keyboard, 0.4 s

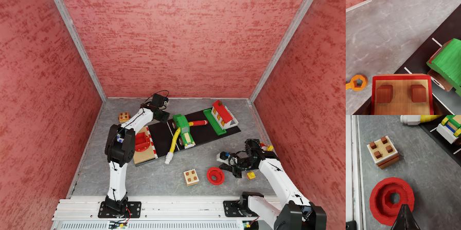R 257 783 289, -68 72 13, 23 3 97, 0. L -55 787 622, 23 83 51, 91 1 -42, 63. Camera 886, 1 78 63, 100 -1 0

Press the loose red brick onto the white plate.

L> d8 r18 s41 e6 x41
